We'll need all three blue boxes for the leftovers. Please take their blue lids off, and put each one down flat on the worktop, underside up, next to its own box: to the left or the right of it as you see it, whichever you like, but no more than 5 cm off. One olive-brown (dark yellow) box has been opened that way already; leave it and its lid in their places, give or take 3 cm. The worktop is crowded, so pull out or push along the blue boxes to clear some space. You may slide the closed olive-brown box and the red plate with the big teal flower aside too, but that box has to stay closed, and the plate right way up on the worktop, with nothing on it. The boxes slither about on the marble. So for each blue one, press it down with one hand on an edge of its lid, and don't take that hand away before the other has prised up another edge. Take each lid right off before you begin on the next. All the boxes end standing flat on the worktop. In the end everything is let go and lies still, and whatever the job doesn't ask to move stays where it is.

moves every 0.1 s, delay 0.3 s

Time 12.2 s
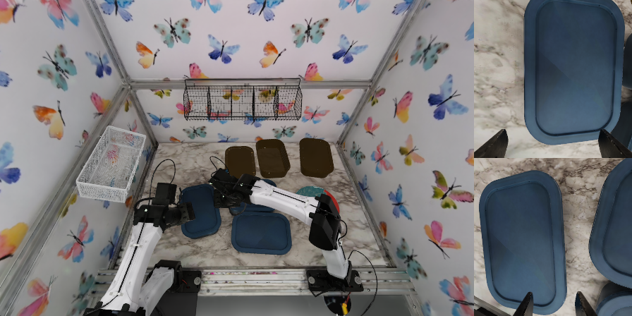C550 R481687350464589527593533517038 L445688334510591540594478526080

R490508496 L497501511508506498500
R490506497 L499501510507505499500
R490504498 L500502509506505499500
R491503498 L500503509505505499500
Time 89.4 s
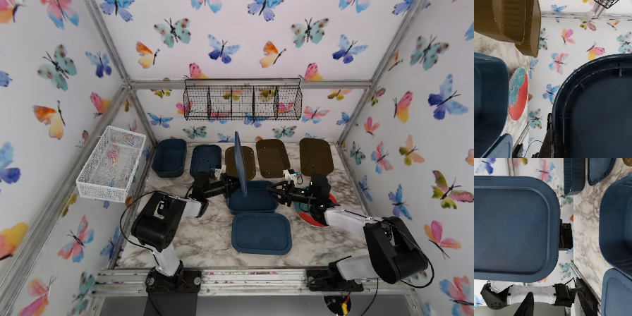C550 R531673356404512525512599496037 L507680370593506536504400508002

R524528475494504467500 L452519492497504529499
R524526473495503467500 L451519489496504529499
R525522473497503467500 L450517488497503529499
R527521473497503467500 L449514489498503529499
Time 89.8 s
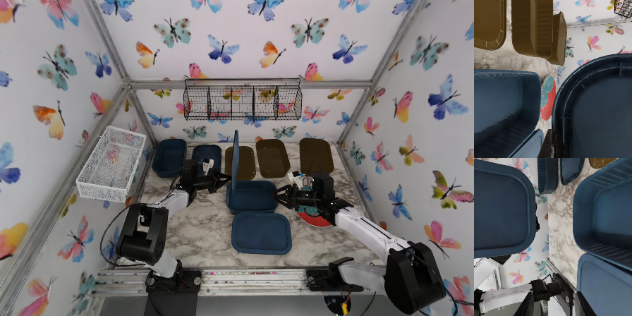C550 R535675349411538526539592497037 L490681374587532538533406505002

R528519473498503467500 L448513490498503530499
R529517475498503467500 L447514491497502530499
R530516475499504467500 L447517492496502530499
R531515476499504467500 L447519491495501530499
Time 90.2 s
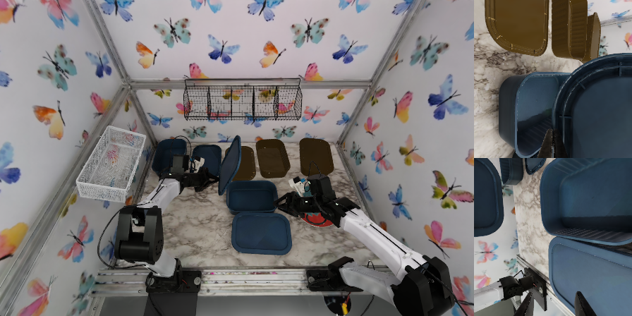C550 R538679341425562524563578496037 L476685375575555537557418505002

R533513477500505468500 L446518492496501530499
R534512478500505469500 L445515493497501530499
R533512481501506474500 L444513495497500529499
R532511483501507479500 L443512496497500529499
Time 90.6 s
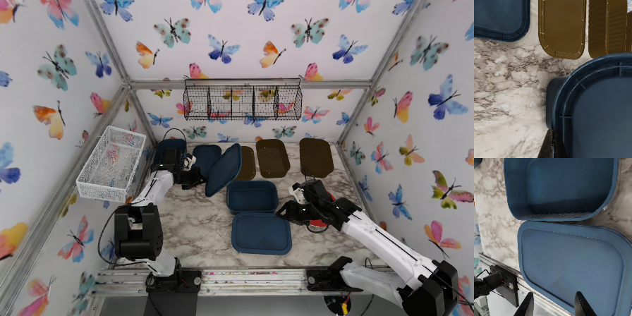C550 R541683332444580522582558497037 L462688375557574536578438503002

R529512487501508486500 L443511497497500529499
R527514488501507490500 L443510497497499530499
R525518487500507492500 L443509497498499530499
R523518487499506493500 L442508498498499530499
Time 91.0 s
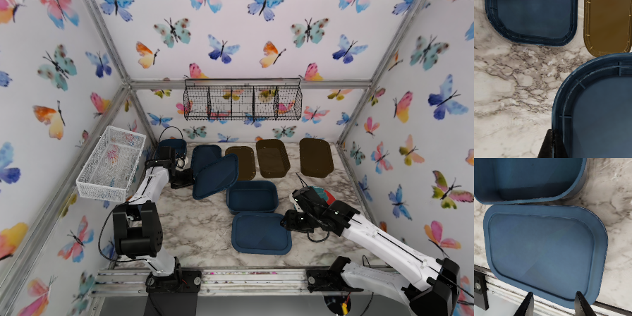C550 R545686326461590521592540499037 L450691376538586535591459503002

R519514490500505495500 L441508499498499529499
R517511493500505495500 L441509500499499529499
R514507496500505496500 L449517500499498525499
R512505499500505496500 L457525499499498521499
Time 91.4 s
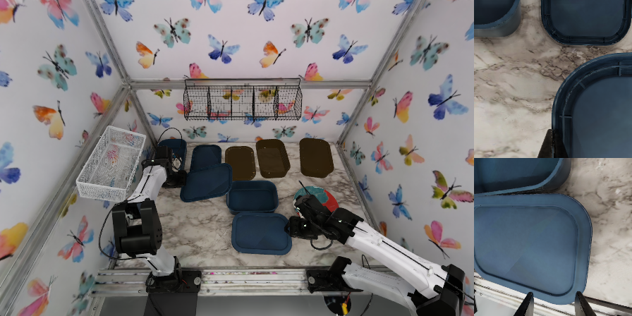C550 R549690321465591522593536498037 L434695376510594534599489501002

R512505500500505496500 L470537497499498514499
R512504500500504496500 L480540497499498509499
R512504500500504496500 L486532499501498505499
R512503501501504496500 L490525503502498504499
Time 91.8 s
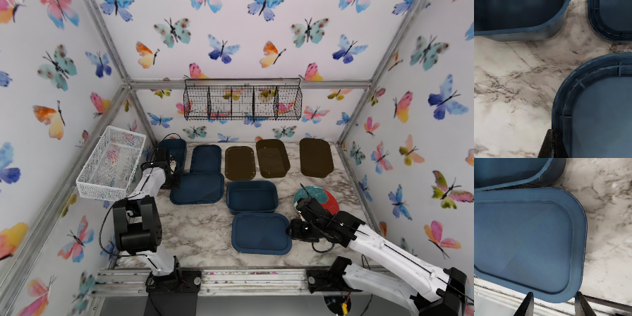C550 R550692320466591522593536497037 L422701377489594534599512500002

R511503500500504496500 L493519504503497503499
R512504500500504496500 L495518502502497502499
R512504500500504496500 L496515499501497501499
R512504501500504496500 L496513499
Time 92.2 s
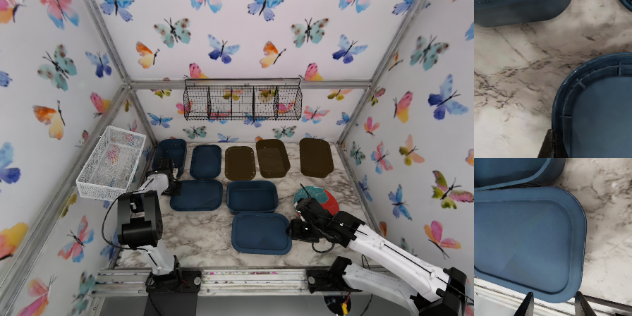C550 R550692320466591522593536497037 L420712376485593533599516499002

R511504500500504496500 L497511498
R511504500500504496500 L497511498
R511504500500504496500 L497511496
R512504501500504496500 L497510496499497500499
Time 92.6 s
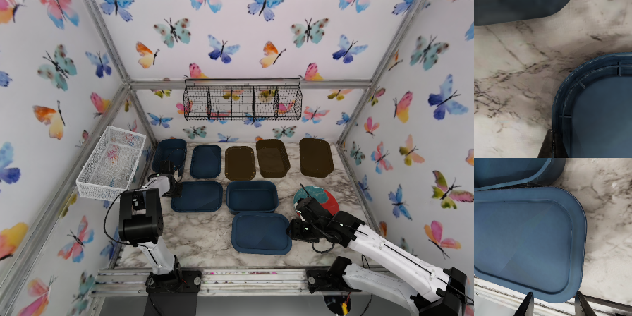C550 R550692320466591522593536497037 L420717377484593534598517499002

R512504501500504496500 L497510495499497500499
R511504500500504496500 L497510495499497500499
R511504500500504496500 L497508495499497500499
R511504500500504496500 L496505495499497500499
